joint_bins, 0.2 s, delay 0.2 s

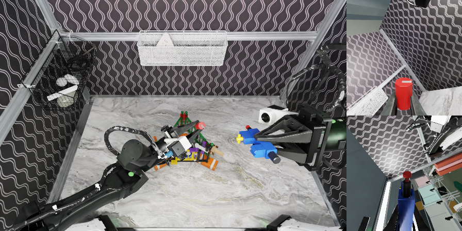R joints 30 69 122 -60 -66 111, 65 -93 587, -10 99 -3, -44 -7 -90, 16. L joints -48 65 44 43 15 32, 220 -6 417, 41 -84 36, -61 -54 -58, 19. Camera -125 56 891, 63 1 -78, 0 -100 -1

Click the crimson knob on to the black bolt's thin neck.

141 154 129 115 126 117 2 111 127 126 129 125 131 20
